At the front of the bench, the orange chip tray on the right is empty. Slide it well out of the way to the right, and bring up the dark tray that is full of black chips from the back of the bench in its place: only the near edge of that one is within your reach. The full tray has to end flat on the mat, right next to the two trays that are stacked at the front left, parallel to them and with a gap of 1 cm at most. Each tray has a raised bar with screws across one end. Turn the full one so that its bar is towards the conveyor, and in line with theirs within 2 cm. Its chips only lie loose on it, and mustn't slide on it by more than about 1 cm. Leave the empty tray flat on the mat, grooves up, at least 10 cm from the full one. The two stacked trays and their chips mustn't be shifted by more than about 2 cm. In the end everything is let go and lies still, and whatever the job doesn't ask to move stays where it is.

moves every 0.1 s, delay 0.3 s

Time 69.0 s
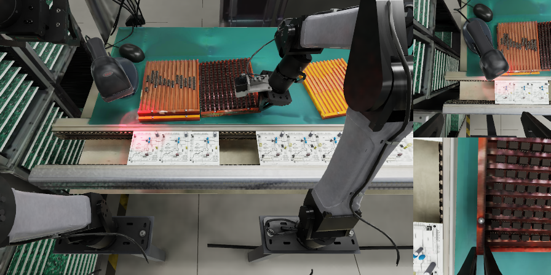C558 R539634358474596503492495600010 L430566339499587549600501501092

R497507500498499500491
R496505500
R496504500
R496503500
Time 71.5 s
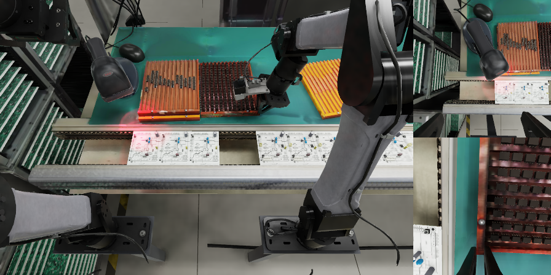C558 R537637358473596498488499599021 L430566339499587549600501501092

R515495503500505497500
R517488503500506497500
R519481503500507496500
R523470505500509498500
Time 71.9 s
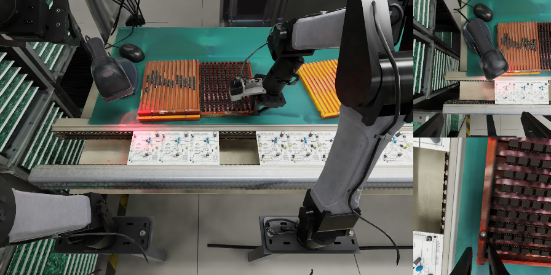C558 R535637358471596498486498599021 L430566339499587549600501501092

R526461507501512500500
R528453508501516504500
R532449507501519506500
R532451505501520507500
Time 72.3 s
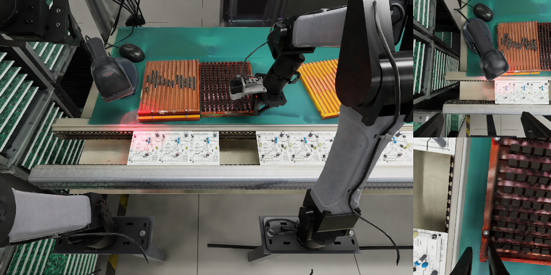C558 R535634357470595496487500599021 L430566339499587549600501501092

R529455503500520507500
R525462501499518506500
R523466501498517505500
R522472501499515503500
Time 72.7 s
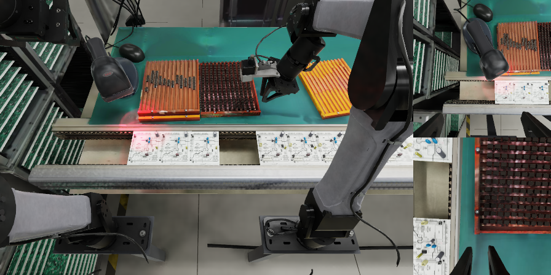C558 R541622360462592502497497600021 L430566339499587549600501501092

R521476500499514501500
R519481500499512499500
R519483501500511498500
R519484503501511498500
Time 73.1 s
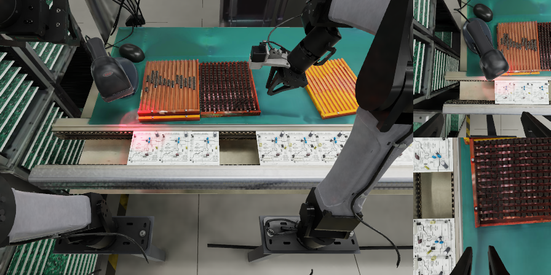C558 R542617360456590503504499600021 L430566339499587549600501501092

R519485503501511497500
R520485503501511497500
R520486503501511497500
R517488503501509497500
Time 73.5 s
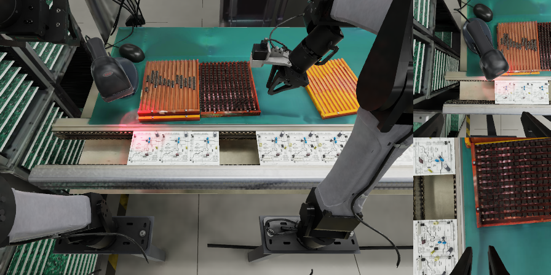C558 R542616359455589502504500600021 L430566339499587549600501501092

R511493501500506497500
R506499500499503497500
R504503499
R503503500
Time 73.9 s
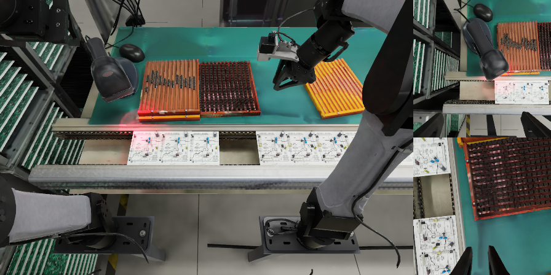C558 R546612360456589508513498599021 L430566339499587549600501501092

R502502500
hold
hold
hold
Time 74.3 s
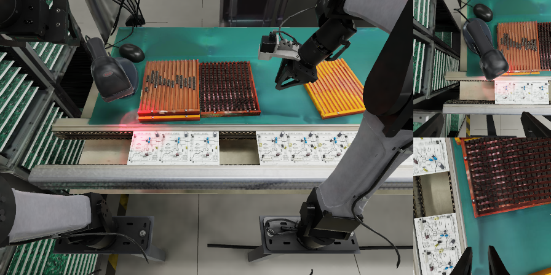C558 R547612360458590507514499599021 L430566339499587549600501501092

hold
hold
hold
hold
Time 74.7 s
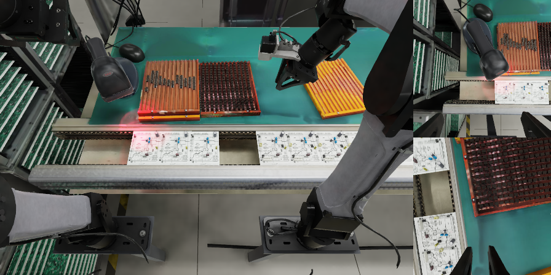C558 R547612360458591507514499599021 L430566339499587549600501501092

hold
hold
hold
hold
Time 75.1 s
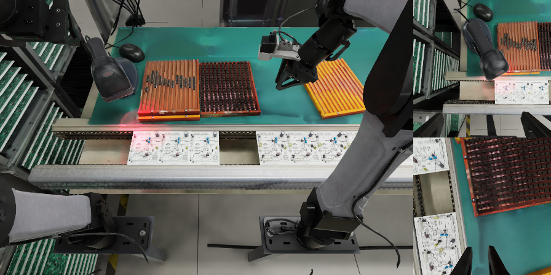C558 R547612360458591507514499599021 L430566339499587549600501501092

hold
hold
hold
hold
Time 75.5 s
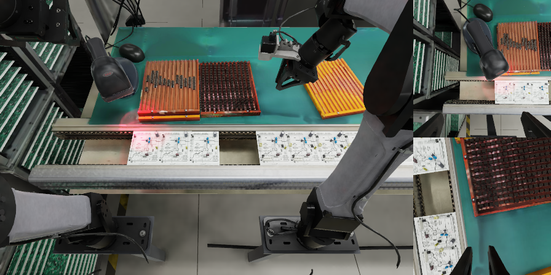C558 R547612360458591507514499599021 L430566339499587549600501501092

done
